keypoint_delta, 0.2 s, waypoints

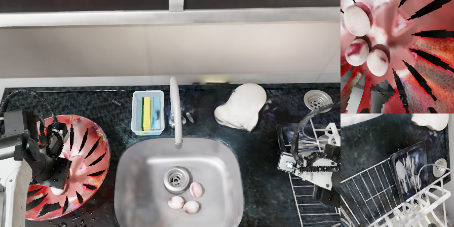R 298 600 204, 2 88 47, 24 -46 85, 56. L -290 756 247, 1 99 15, 98 2 -19, 51. Camera 912, -1 87 49, 100 1 0

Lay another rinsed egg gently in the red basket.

R500500500499501496501497503 L555448471500502497498495522
